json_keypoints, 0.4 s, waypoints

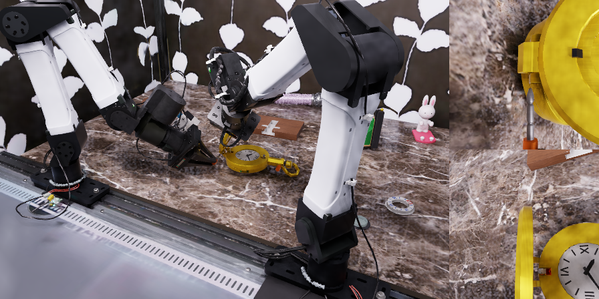R 252 8 121, 66 42 -62, 14 -88 -44, 10. L 211 49 40, 59 -53 -61, 13 -68 72, 9. Camera -500 -400 527, 76 44 -48, 49 -87 -1
{"right": {"points": [172.4, -42.1, 195.7, 249.7, 21.8, 128.1, 254.1, -5.1, 114.5]}, "left": {"points": [140.9, 112.6, 113.1, 213.2, 38.9, 50.3, 209.4, 58.8, 29.3]}}

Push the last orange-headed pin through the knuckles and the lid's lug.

{"right": {"points": [172.5, -45.2, 198.0, 250.7, 14.9, 129.0, 253.7, -2.7, 119.9]}, "left": {"points": [141.4, 109.4, 114.1, 213.2, 38.8, 48.1, 210.6, 52.4, 33.7]}}
